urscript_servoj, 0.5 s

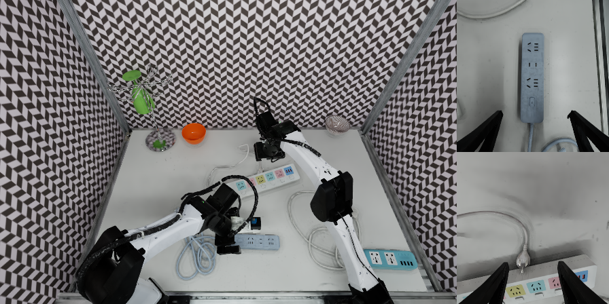R joints 27 146 146 -70 8 19, 515 -68 92, 34 2 -94, 11 -99 1, 64. L joints -41 85 51 -37 21 47, 193 55 78, -2 -48 -88, -100 3 1, 93. Camera -86 80 883, 62 1 -79, 0 -100 -1
servoj([0.4629, 2.5529, 2.5529, -1.2194, 0.1363, 0.3310]) # right
rq_move(81) # right
servoj([-0.7180, 1.4753, 0.8957, -0.6480, 0.3744, 0.8122]) # left
rq_move(3) # left

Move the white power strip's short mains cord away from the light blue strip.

servoj([0.4749, 2.7311, 2.8713, -1.3699, 0.1098, 0.2904]) # right
rq_move(83) # right
rq_move(0) # left
